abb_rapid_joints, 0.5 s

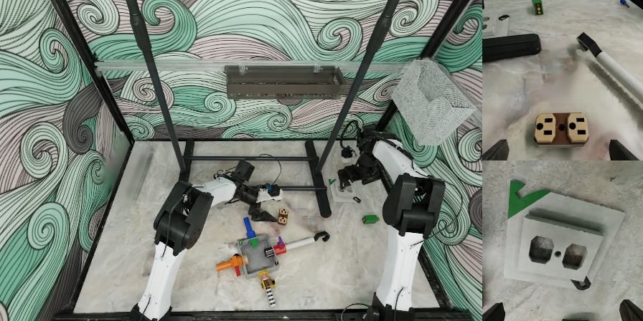R joints -7 134 117 -75 3 -19, 451 -371 72, -1 -5 -100, 20 -98 4, 87. L joints -29 132 88 -20 57 60, 356 -62 58, -21 -85 -48, -97 24 0, 80. Camera -52 74 844, 63 -1 -78, -1 -100 1
T_ROB_R: MoveAbsJ [-6.6,134.1,117.5,-74.9,2.9,-19.2], vmax, fine, tool0;
T_ROB_R: g_MoveTo 86.5;
T_ROB_L: MoveAbsJ [-29.0,131.9,88.2,-20.4,57.4,59.6], vmax, fine, tool0;
T_ROB_L: g_MoveTo 79.5;

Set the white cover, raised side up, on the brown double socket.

T_ROB_R: MoveAbsJ [-6.9,138.8,123.9,-77.0,0.1,-6.1], vmax, fine, tool0;
T_ROB_R: g_MoveTo 87.0;
T_ROB_L: g_MoveTo 80.1;
